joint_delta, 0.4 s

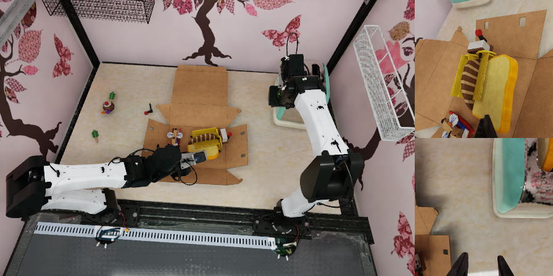R joints 7 90 88 -58 6 6, 387 -273 227, 52 -4 -85, -1 -100 4, 29. L joints -64 66 32 -2 -21 27, 195 29 134, 64 -53 -55, -76 -34 -55, 0. Camera -184 -35 915, 50 1 -87, 6 -100 2

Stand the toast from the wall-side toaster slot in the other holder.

R415518522574460449499 L413503476555305374500
